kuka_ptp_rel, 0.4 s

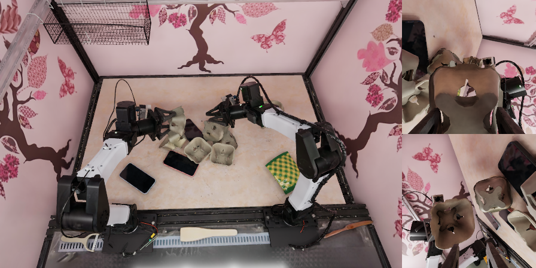R joints 21 105 70 -6 -57 70, 370 -15 173, 9 93 -36, -32 -32 -89, 29. L joints -6 79 46 -2 49 -71, 343 140 190, 45 -81 -38, 31 -26 91, 62. Camera -126 47 917, 49 -2 -87, -4 -100 0

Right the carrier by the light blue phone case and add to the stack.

R: PTP_REL {A1 1.79, A2 3.89, A3 -7.62, A4 26.77, A5 -0.20, A6 15.82}
R: GRIP(27.4)
L: PTP_REL {A1 -0.87, A2 6.23, A3 -7.83, A4 26.68, A5 -0.34, A6 -15.39}
L: GRIP(57.4)
